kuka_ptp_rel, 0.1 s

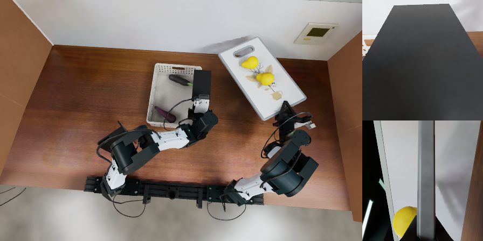R joints -43 103 30 75 -41 93, 377 -446 194, 100 -3 3, 3 2 -100, 10. L joints -56 118 67 24 -51 -23, 393 -94 136, 95 -2 -30, -1 -100 1, 21. Camera 6 -33 945, 33 2 -94, 7 -100 0

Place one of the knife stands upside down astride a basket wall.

R: GRIP(0.0)
L: PTP_REL {A1 -0.07, A2 0.32, A3 -0.16, A4 0.39, A5 -0.06, A6 -0.05}
L: GRIP(0.0)
